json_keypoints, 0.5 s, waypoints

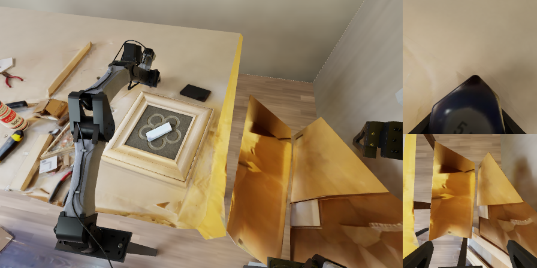R 269 -361 327, 49 -3 -87, -2 -100 2, 92. L 669 317 33, 64 -12 -76, -17 -99 1, 66. Camera -2 -16 715, 52 8 -85, 16 -99 0
{"right": {"points": [209.7, -356.9, 431.6, 269.9, -304.8, 325.7, 267.2, -416.8, 328.4]}, "left": {"points": [592.1, 331.4, 123.9, 661.6, 275.2, 33.1, 676.1, 359.5, 32.4]}}

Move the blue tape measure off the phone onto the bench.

{"right": {"points": [209.6, -356.9, 431.6, 269.8, -304.8, 325.8, 267.2, -416.7, 328.5]}, "left": {"points": [597.3, 334.2, 111.0, 671.2, 290.0, 20.8, 680.5, 357.2, 21.0]}}
